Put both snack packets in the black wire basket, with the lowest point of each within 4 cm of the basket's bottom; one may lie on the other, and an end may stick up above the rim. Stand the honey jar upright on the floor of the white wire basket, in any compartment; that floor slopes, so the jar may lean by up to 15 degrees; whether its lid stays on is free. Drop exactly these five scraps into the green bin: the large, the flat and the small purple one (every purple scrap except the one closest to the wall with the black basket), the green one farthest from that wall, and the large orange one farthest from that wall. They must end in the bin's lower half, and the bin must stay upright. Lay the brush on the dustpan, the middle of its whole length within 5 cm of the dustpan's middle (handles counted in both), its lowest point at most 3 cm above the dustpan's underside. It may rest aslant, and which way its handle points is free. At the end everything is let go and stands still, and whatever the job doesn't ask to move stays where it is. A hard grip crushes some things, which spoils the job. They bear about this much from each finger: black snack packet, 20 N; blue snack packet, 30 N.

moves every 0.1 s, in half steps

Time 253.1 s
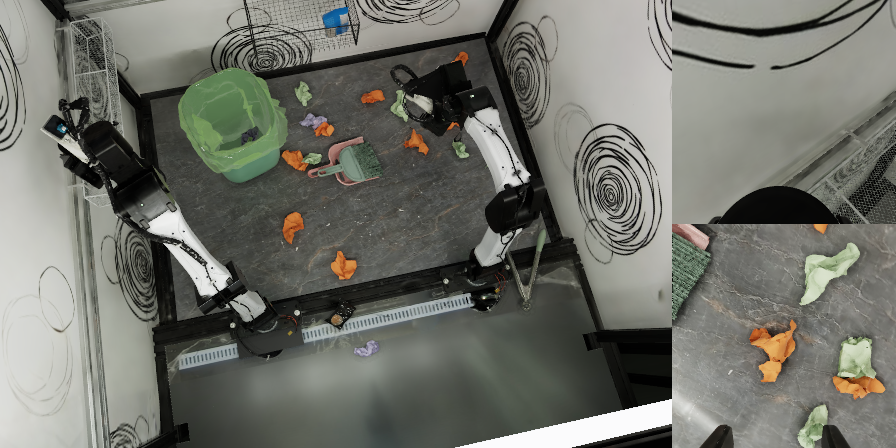C576 R564789395480593531559486580043 L372714341416535541545503589051

L499482504507500505490
L500478502509498507490
L500478502509498507490
L500478502509498507490
L500474500509498507490
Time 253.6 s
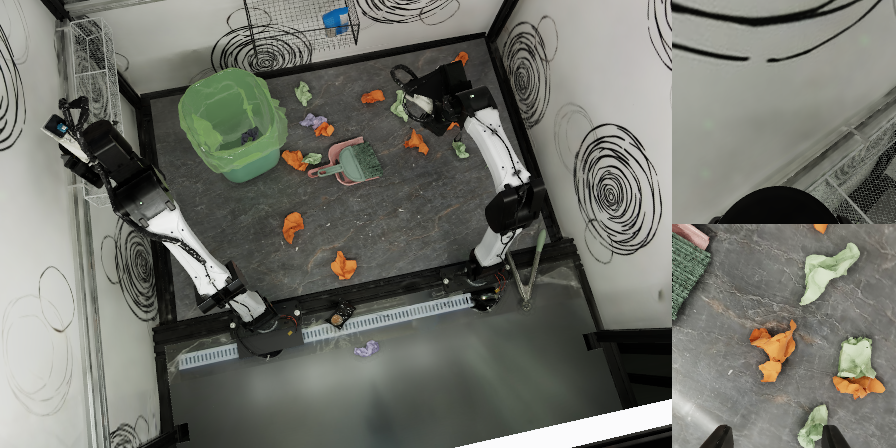C576 R564789395480593531559486580043 L372715342416537541545503589051

L500470498511498508490
L500470498511498508490
L502470500511498508490
L502470500511500508490
L502470500511498508490
L500470500511498508490
L502470500511498508490
L500470498511498508490
L495478507510498501490
L490484513510498497490
L487508519509498491490
L490534515506500485490
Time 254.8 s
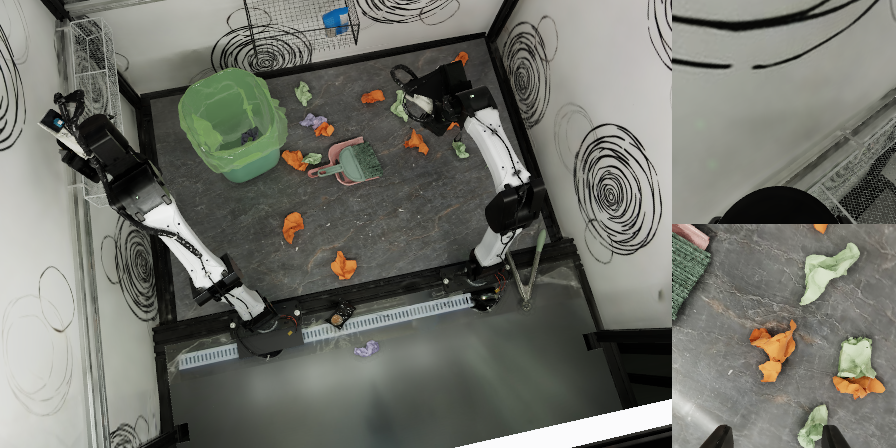C576 R564789395480593531559486580043 L370717345417539541545502589051

L493540507508498487490
L493536505513498492490
L500526500519498496490
L505492491528500506490
L508466483535498513490
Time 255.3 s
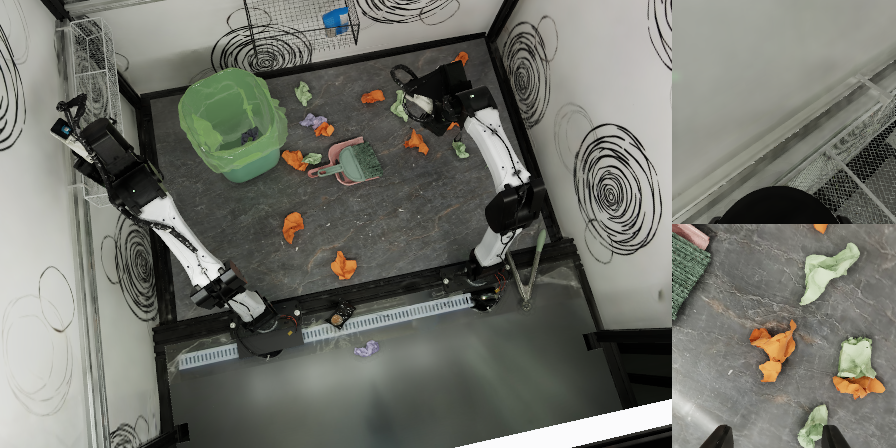C576 R564789395480593531559486580043 L369734346423550539546501589051

L508478485531498510490
L503488492525498507490
L500500498520498505490
L498512498506498499490
L501522496497498496490
